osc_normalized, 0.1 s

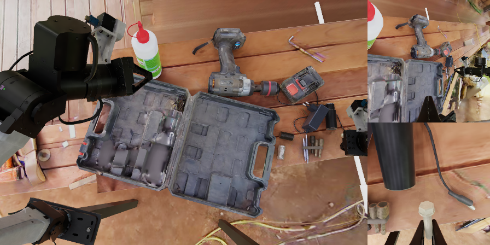R 379 -436 30, 5 0 -100, 18 -98 0, 11. L 361 121 280, 50 -59 -63, -2 -74 68, 0. Camera 157 -1 769, 25 5 -97, 22 -98 0

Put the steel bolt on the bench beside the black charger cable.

[0.000, 0.000, 0.000, 0.000, 0.000, 0.000, 1.00, 0.000, 0.000, 0.000, 0.000, 0.000, 0.000, 1.00]
